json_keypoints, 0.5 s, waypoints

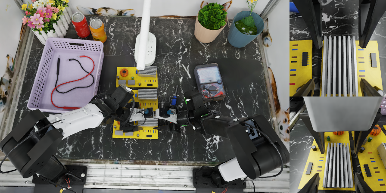R 212 -62 36, -3 88 -47, 100 4 0, 56. L 217 4 28, 1 -60 -80, -100 -1 0, 68. Camera -2 -3 895, 35 -1 -94, 2 -100 2
{"right": {"points": [216.2, -167.6, 92.5, 174.3, -63.2, 36.1, 250.1, -60.4, 36.0]}, "left": {"points": [215.6, 76.9, 123.8, 172.6, 4.0, 27.9, 260.8, 4.8, 28.3]}}

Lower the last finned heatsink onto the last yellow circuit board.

{"right": {"points": [218.2, -175.0, 144.4, 184.8, -66.9, 89.4, 259.8, -64.5, 100.9]}, "left": {"points": [212.0, 85.0, 178.3, 177.7, 4.1, 85.2, 266.4, 5.3, 94.2]}}
